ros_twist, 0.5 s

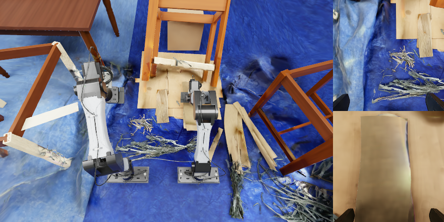R 513 -173 45, 58 0 -81, -1 -100 -1, 92. L 276 228 398, 47 1 -88, 1 -100 0, 92. Camera -180 -21 1079, 49 1 -87, 1 -100 0

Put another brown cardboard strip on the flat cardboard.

right_twist: {linear: {x: -0.244, y: -0.086, z: 0.034}, angular: {x: -0.07, y: 0.13, z: 0.09}}
right_gripper: {position: 0.083}
left_twist: {linear: {x: 0.000, y: 0.000, z: 0.000}, angular: {x: 0.00, y: 0.00, z: 0.00}}
left_gripper: {position: 0.092}
